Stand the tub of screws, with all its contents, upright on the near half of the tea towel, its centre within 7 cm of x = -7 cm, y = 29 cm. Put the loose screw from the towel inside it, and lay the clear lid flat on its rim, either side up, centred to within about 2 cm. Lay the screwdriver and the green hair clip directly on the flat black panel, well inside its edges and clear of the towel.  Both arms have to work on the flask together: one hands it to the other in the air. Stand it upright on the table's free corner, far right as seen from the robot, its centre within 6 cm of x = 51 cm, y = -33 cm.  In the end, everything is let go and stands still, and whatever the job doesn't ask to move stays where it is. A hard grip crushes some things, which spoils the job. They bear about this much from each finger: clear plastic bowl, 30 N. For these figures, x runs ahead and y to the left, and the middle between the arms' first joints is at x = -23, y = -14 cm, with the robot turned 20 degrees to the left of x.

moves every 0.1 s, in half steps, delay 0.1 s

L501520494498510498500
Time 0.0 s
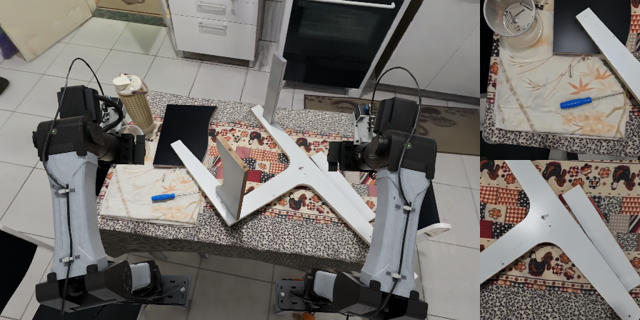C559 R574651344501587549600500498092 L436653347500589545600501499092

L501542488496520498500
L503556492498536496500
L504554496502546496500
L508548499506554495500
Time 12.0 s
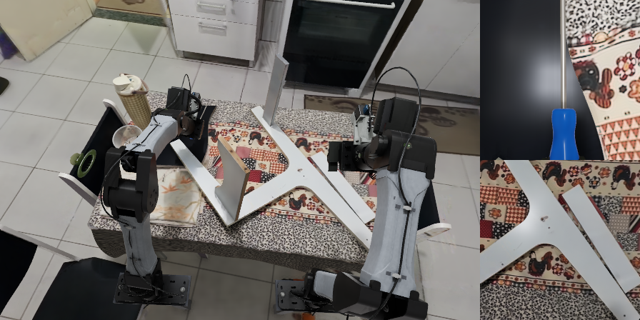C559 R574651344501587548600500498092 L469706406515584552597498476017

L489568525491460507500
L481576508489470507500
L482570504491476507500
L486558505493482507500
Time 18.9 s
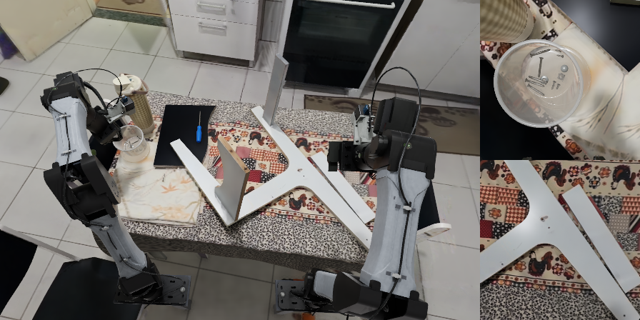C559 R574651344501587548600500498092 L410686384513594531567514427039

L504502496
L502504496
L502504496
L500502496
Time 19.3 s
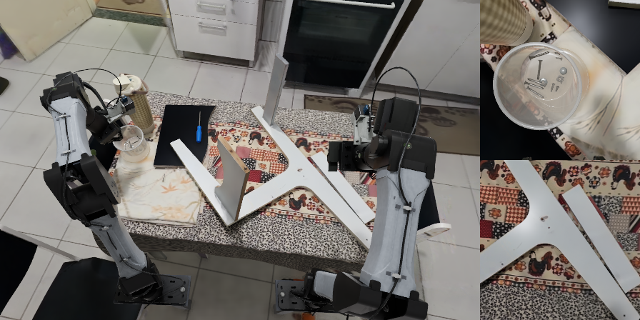C559 R574651344501587548600500498092 L411686384515594531567514427039

hold
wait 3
L510528495496498500500
L519556492492498501500
L521554494492498501500
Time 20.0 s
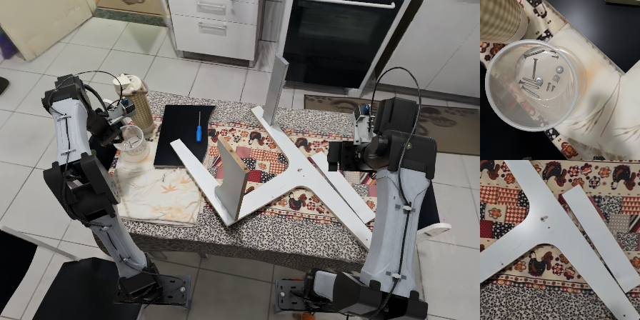C559 R574651344501587548600500498092 L411690383516595528567511427039

L522544500
L525546509501498508500
L529554507499498508500
L525546507499498508500
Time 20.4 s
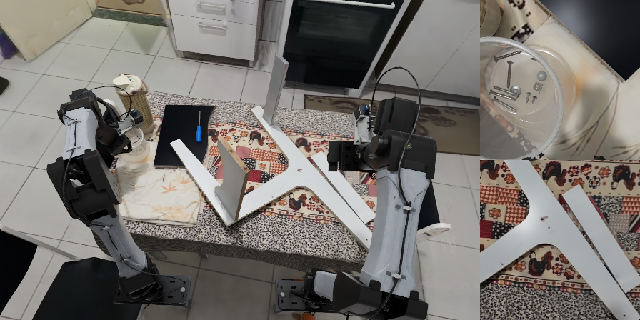C559 R574651344501587548600500498092 L413701382517595525567508426039

L517526508501496508500
L509520511501496508500
L505520514501496508500
L508524515501498506500
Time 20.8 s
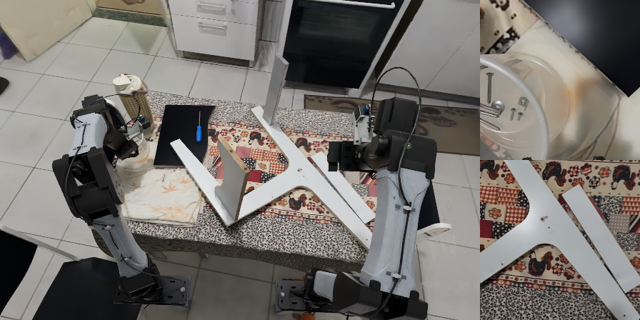C559 R574651344501587548600500498092 L417709384515596525567509426039

L509528509
L505526514498498504500
L504526516500496504500
L504528518
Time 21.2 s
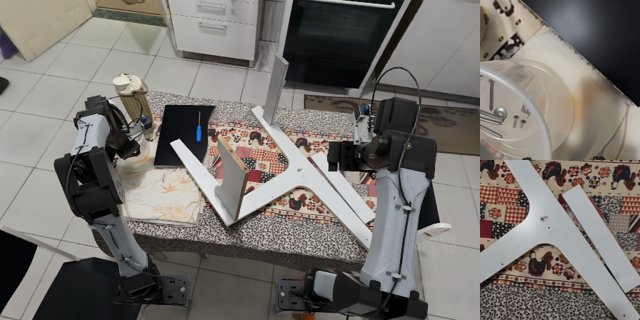C559 R574651344501587548600500498092 L417710385514595527567511426039

L504526516498498504500
L504526516
L504522516501498506500
L503514514
